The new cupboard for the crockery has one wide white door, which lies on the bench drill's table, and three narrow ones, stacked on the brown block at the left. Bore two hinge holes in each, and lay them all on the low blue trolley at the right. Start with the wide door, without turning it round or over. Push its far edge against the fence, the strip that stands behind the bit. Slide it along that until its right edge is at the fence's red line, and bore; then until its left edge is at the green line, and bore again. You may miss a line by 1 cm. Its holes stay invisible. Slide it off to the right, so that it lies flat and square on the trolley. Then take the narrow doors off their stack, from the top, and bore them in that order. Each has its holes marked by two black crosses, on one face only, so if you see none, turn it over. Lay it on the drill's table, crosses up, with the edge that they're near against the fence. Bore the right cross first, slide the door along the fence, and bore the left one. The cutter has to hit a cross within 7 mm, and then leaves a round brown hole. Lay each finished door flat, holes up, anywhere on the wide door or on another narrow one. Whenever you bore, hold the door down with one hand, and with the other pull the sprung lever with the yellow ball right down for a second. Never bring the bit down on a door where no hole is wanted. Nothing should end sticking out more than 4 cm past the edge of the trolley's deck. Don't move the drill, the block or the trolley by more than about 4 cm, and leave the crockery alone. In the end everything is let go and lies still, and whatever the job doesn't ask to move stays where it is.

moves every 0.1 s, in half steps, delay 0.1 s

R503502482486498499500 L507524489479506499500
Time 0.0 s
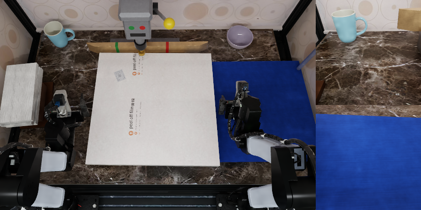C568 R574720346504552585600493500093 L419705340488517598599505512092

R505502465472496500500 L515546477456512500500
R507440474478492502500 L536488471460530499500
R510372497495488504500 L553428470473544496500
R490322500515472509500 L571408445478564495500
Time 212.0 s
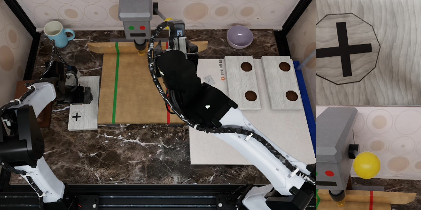C568 R510636348491526596600500509063 L422733349516595527599484498092

L515484506510500490500
L504472520518502488500
L502448524537500483500
L505424529554500477500
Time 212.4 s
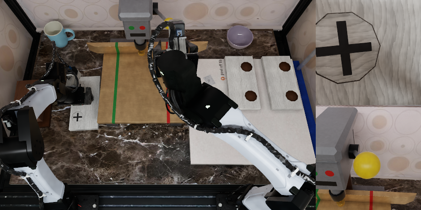C568 R510636348491526596600500509063 L423733349517594529598483498092

L494386518577496474460
L483354517597492473460
L469368497598488472475
L459390484593484471500
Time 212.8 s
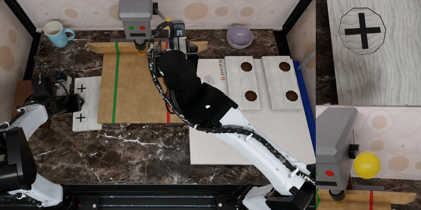C568 R510636348491526596600500509063 L420725342524581553596473498052

L459430482572484475500
L468456482555486482500
L486450509542496489500
L493442526536502497500
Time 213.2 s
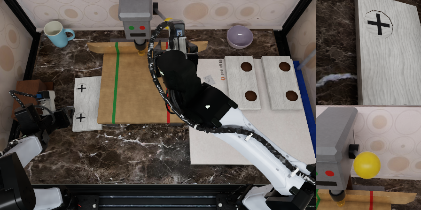C568 R510636348491526596600500509063 L414723333524564573592461503050

L495438535531504500500
L497446531527504501500
L497452525521504501500
L496456521520504502500
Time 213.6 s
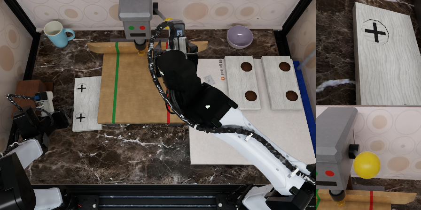C568 R510636348491526596600500509063 L414721334525559577592460501050

L497462518517502502500
L497472515513502503500
L499484511508502501500
L498492507
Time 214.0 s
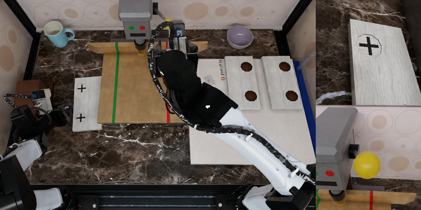C568 R510636348491526596600500509063 L413717336526553581592461497050

L498496504
L497498503
hold
hold
